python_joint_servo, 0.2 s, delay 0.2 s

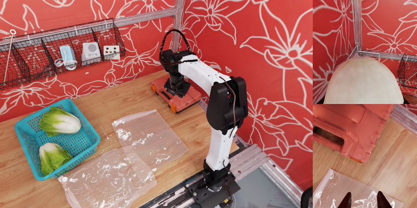R joints -2 104 96 -73 15 56, 365 -359 171, 15 -26 -95, -86 -52 0, 35. L joints 30 96 133 -44 16 3, 394 479 555, 97 23 -10, 23 -97 0, 71. Camera -88 2 742, 59 -32 -75, -47 -88 1
right.servo_j([-0.031, 1.811, 1.667, -1.274, 0.264, 0.969])
right.gripper.move(0.035)
left.servo_j([0.516, 1.669, 2.320, -0.766, 0.286, 0.045])
left.gripper.move(0.071)

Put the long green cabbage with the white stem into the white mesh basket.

right.gripper.move(0.036)
left.servo_j([0.518, 1.711, 2.305, -0.626, 0.298, 0.018])
left.gripper.move(0.067)
